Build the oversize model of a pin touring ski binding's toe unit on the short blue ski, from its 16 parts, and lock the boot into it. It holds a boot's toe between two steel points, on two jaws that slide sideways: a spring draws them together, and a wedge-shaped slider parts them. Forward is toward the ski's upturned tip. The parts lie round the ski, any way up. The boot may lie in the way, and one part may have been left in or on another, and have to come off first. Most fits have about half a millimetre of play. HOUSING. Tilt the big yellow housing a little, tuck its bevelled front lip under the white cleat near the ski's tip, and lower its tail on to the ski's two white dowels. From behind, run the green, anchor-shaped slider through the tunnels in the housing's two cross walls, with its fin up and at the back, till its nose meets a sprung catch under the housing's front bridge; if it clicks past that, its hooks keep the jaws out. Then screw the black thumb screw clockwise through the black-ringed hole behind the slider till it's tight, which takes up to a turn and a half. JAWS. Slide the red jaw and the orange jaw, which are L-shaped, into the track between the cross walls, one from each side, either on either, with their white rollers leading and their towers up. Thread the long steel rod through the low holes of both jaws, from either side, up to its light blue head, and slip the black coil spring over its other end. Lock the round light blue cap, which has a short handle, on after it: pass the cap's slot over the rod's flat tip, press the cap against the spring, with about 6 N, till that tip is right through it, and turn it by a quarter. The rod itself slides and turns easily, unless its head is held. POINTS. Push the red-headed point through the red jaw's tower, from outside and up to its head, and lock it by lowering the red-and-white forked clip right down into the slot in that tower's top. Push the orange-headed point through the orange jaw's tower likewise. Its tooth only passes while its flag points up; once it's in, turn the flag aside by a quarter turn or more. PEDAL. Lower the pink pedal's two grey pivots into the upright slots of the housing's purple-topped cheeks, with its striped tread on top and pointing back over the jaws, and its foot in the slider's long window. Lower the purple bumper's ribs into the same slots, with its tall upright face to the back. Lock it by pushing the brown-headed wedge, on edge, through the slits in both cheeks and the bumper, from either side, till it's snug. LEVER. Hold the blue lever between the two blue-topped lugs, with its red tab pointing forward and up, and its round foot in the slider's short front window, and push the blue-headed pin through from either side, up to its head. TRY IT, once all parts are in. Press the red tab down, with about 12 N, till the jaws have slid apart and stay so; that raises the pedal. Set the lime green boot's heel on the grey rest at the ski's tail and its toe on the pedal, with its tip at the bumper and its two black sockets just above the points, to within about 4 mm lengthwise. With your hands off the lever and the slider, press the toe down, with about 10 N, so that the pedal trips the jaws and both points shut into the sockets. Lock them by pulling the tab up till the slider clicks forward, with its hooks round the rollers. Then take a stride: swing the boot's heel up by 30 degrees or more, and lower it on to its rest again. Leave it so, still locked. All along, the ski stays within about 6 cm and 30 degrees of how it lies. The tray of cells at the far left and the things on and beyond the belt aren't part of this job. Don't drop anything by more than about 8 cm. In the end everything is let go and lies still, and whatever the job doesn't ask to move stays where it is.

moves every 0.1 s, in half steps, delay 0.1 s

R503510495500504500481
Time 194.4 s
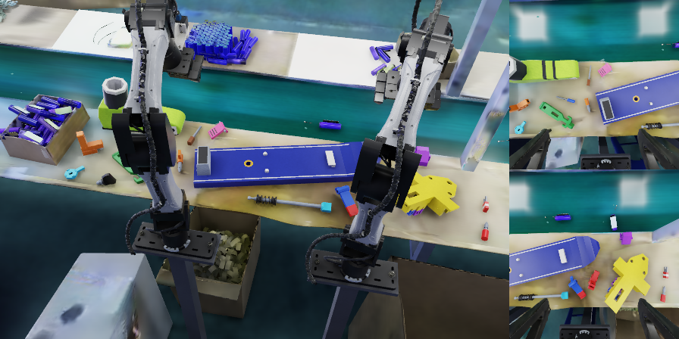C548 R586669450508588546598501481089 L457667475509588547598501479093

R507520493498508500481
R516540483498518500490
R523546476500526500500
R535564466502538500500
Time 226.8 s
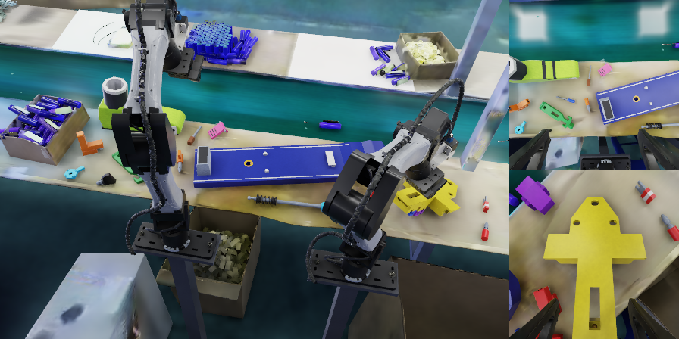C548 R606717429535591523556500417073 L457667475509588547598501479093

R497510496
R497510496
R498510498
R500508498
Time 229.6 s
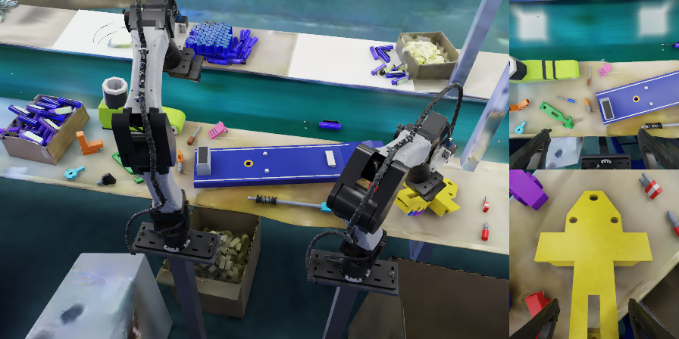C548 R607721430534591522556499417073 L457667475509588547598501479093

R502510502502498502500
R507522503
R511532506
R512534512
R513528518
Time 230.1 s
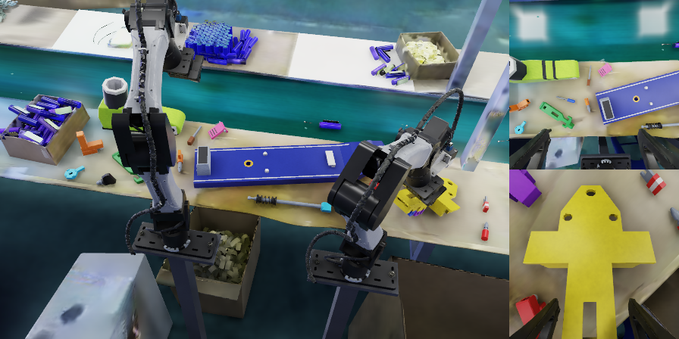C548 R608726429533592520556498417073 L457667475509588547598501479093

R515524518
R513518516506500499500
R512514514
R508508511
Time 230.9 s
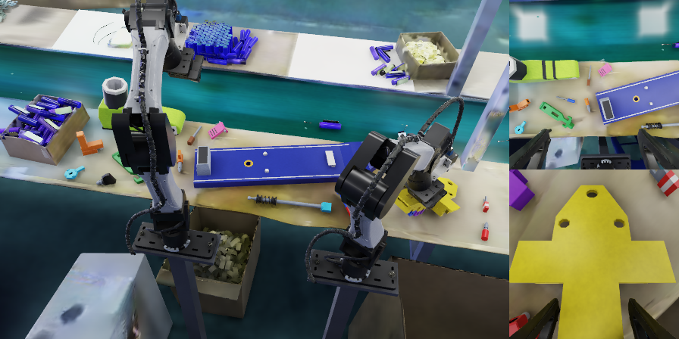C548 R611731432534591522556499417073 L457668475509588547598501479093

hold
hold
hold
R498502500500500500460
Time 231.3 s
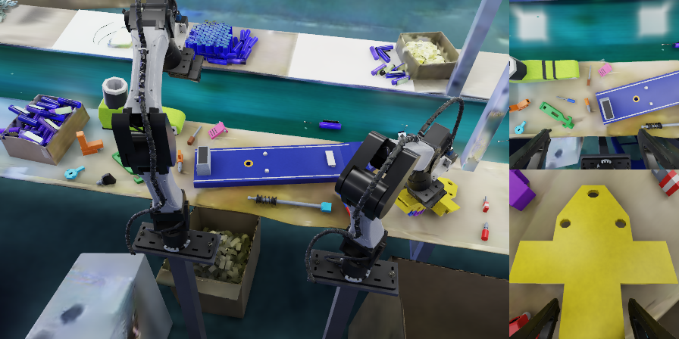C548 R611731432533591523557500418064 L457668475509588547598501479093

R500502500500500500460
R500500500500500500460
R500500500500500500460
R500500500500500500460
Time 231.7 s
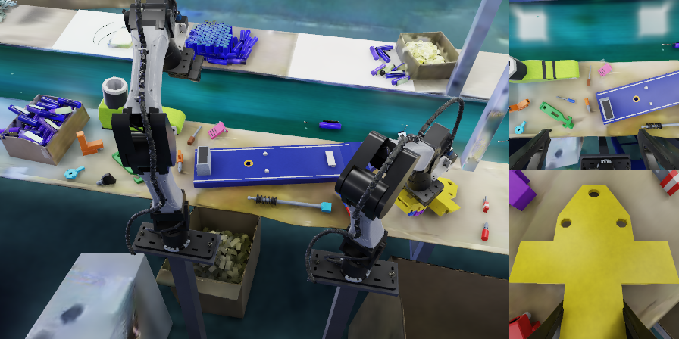C548 R611731432533591523557500418052 L457668475509588547598501479093

R500500500500500500460
hold
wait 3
R500500500500500500523
R500500500500500500523
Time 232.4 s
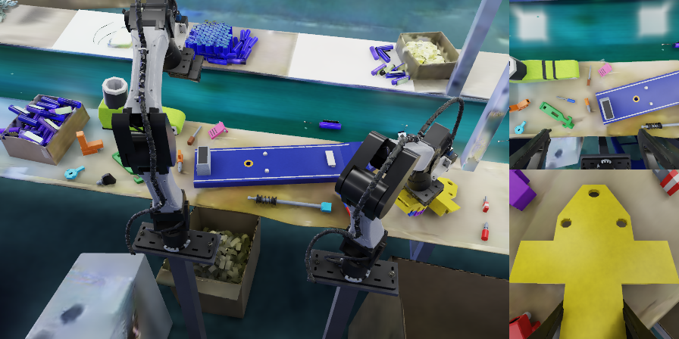C548 R611731432533591523557500418063 L457668475509588547598501479093

R500500500500500500520
hold
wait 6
R491474493
R482450487
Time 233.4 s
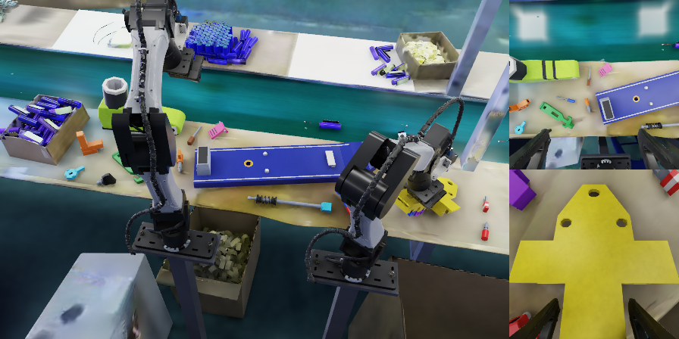C548 R611731432533592523557500418073 L457668475509588547598501479093

R473426480
R473406480
R478430485
R480464487
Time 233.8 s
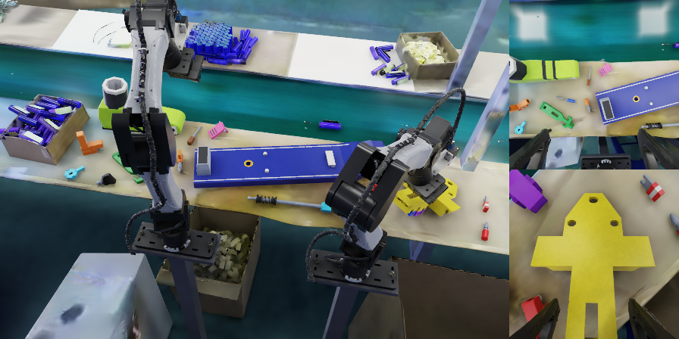C548 R608720430535590525557501418073 L457668475509588547598501479093

R484490488495502505500
R489492494
R494488499
R496488501
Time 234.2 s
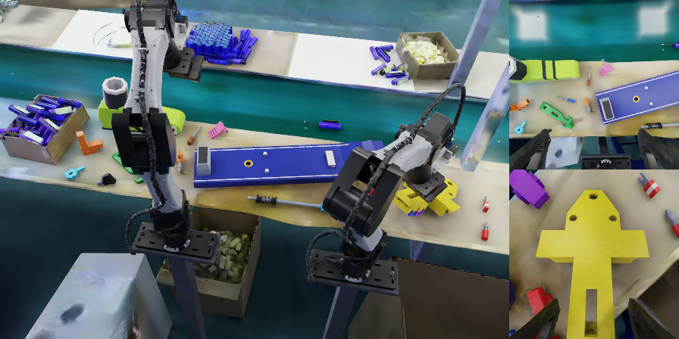C548 R606720428532592523557500418073 L457668475509588547598501479093

R500486502
R502488502
R504490501
R502494500
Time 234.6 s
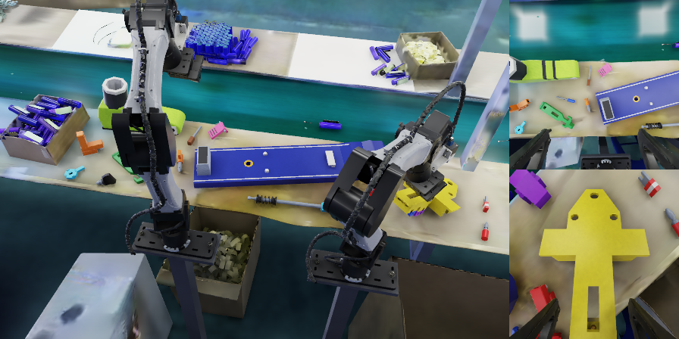C548 R606719429532592523556501417073 L457668475509588547598501479093

R502496500
hold
hold
hold
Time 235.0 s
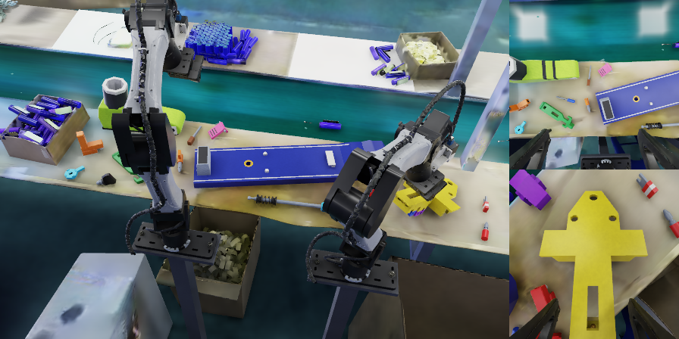C548 R606718428533591523556500417073 L457668475509588547598501479093

hold
R502504502503500495500
R505508503505498491500
R505512505508498489500
R505522505508498489500
R505526505506498489500
R507524507508498487500
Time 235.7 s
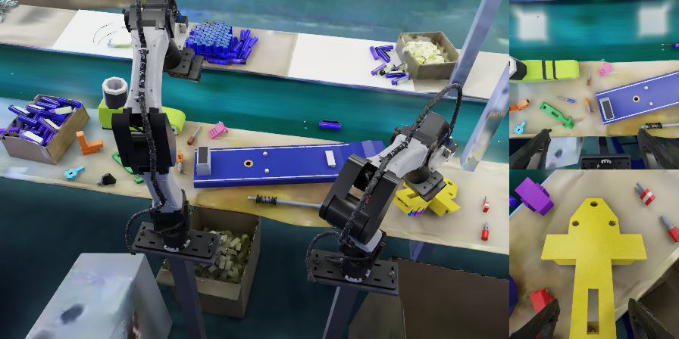C548 R606719429538588527557500418073 L457668475509588547598501479093

R514528512506500489500
R518536513505500493500
R523540517
R521544515
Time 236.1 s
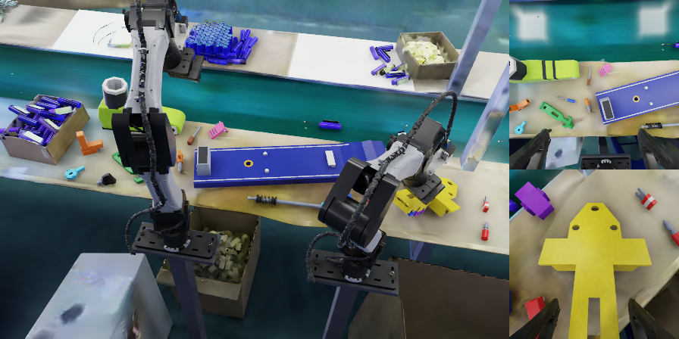C548 R608723431541586529557500418073 L457668475509588547598501479093

R518538511
R516532510
R513526504
R509526503
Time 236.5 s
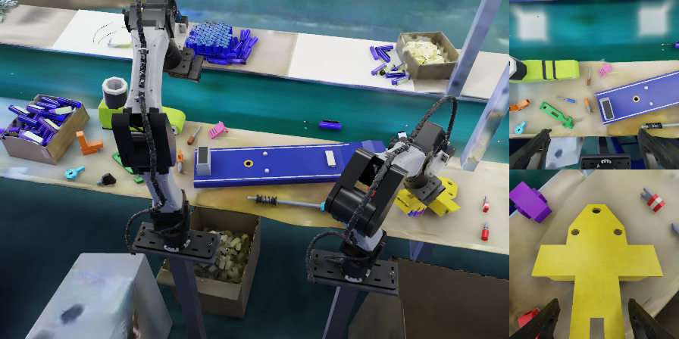C548 R610725433542586530557501418073 L457668475509588547598501479093

R504524497
R502524498
R499522494
R499522494
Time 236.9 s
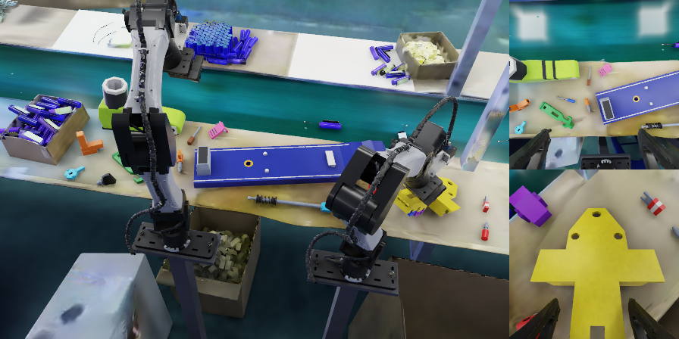C548 R611726434543585530557501418073 L457668475509588547598501479093

R497522494
R497522494
R497518494
R498510498
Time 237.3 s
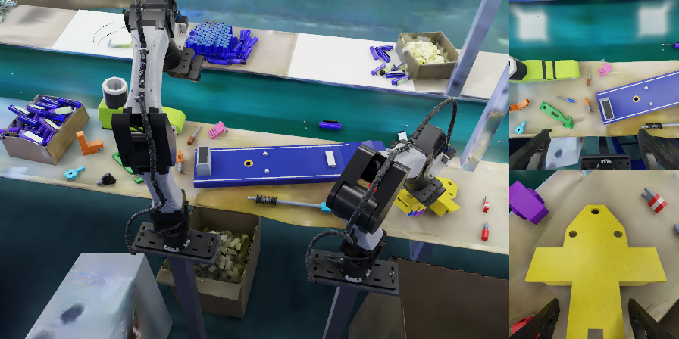C548 R611728432542586529557500418073 L457668475509588547598501479093

hold
hold
hold
hold
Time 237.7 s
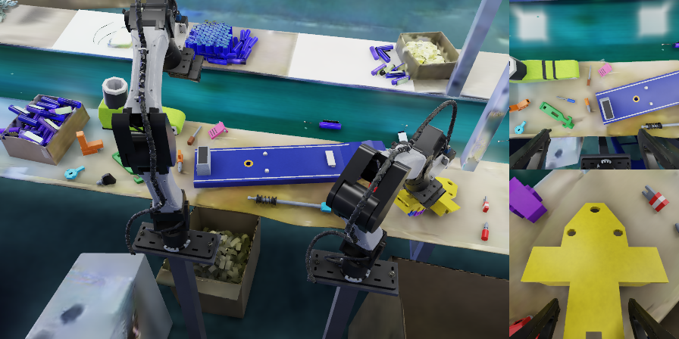C548 R611728433542586530557500418073 L457668475509588547598501479093

hold
R500502498500500500460
R500502500500500500460
R500500500500500500460
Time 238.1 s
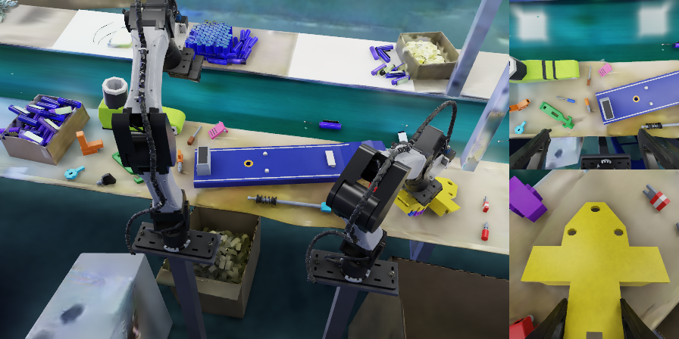C548 R611728433542586530557500418052 L457668475509588547598501479093

R498500500500500500460
R498500500500500500460
R500500500500500500460
hold
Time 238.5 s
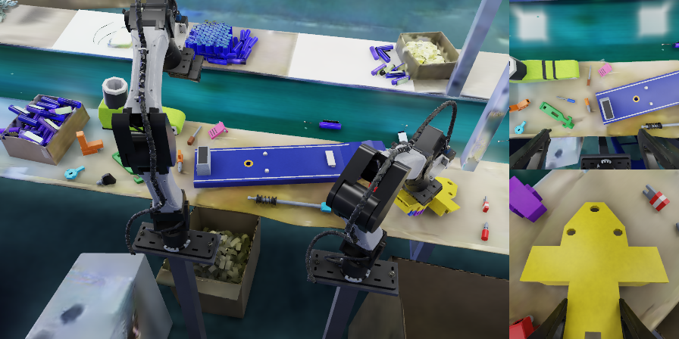C548 R611728433542586530557500418052 L457668475509588547598501479093

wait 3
R500490500 L500500500500500500481
R500480500 L500500500500500500481
R498462500498500502490 L500500500500500500490
R498446500499500504490
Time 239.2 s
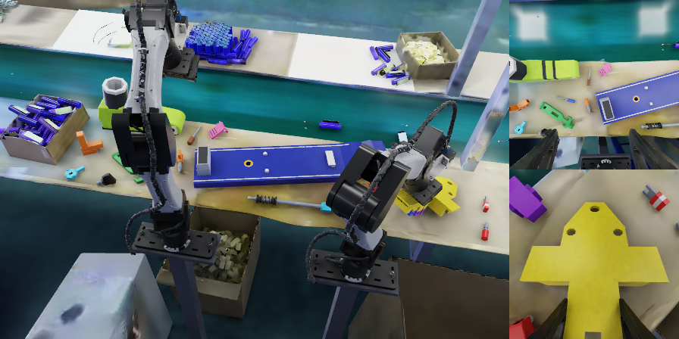C548 R611728432542586529557500418052 L457668475509588547598501479075

R496424503500502512490
R497408509502502516490
R496394515505504521490
R490394516504504526490
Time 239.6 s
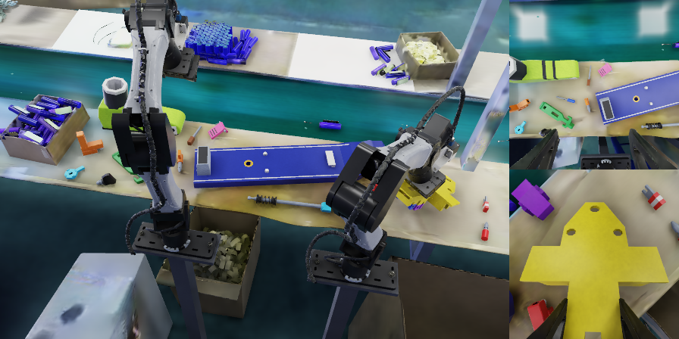C548 R610717433535590528557503418052 L457668475509588547598501479075

R481400509503504532490
R475404506501504534490
R470406505501504536490
R466406505499504536490
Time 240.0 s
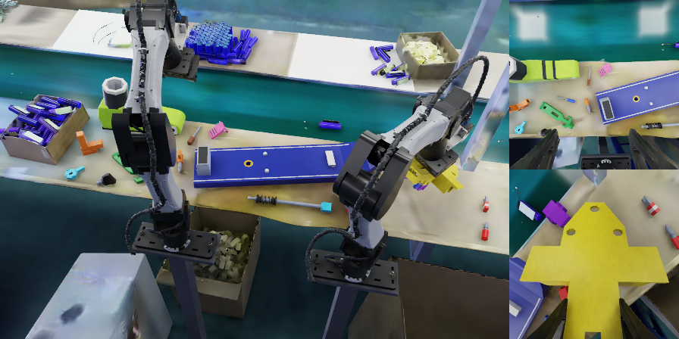C548 R609703436521594528555512417052 L457668475509588547598501479075

R459408508499504536490
R449410512500504538490
R430414521500504542490
R414418531499504547490
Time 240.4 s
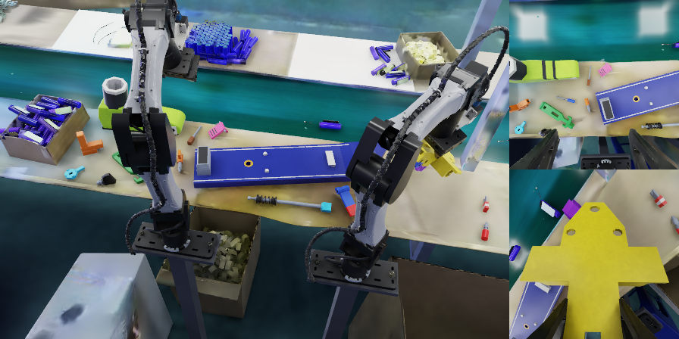C548 R606690439507596527550520416052 L457668475509588547598501479075

R390432545502502550490 L512498502508512497500
R375444553504504552490 L525496506514522496500
R367458557504506554490 L550494513529544492500
R368462563506508554490 L572484519541560488500
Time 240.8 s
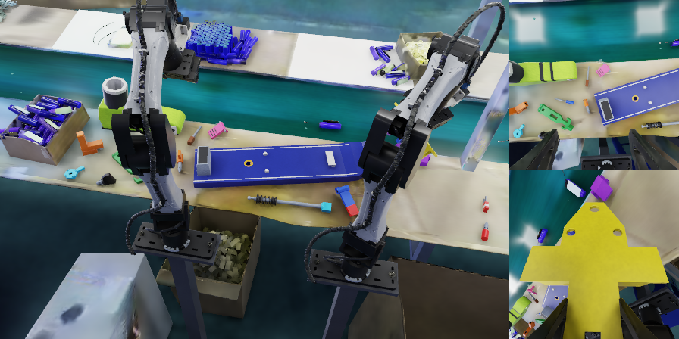C548 R591682449486595528547531417052 L459669475514586548596500472075

R373464568504510556490 L591478525552576484500
R375462572503510558490 L602468531560584481500
R376458574499510559490 L608466534564590480500
R374458574495510561490 L613462535568594480500
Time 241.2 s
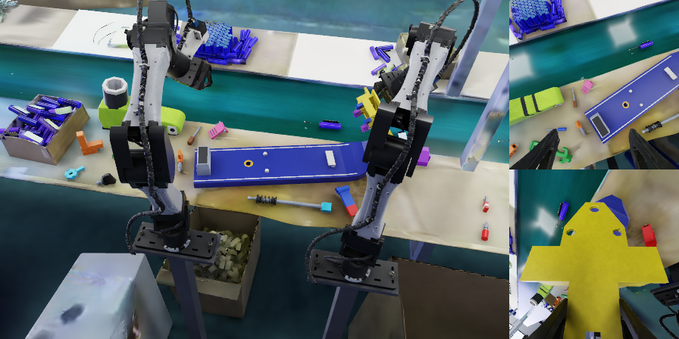C548 R574680461465589528536541416052 L471669477539573556581501441075

R369456572494510564490 L616458533572598479500
R369454570494510564490 L618456529573600477500
R371450572497508563490 L621454526575604476500
R372446576501508562490 L623458524577606474500
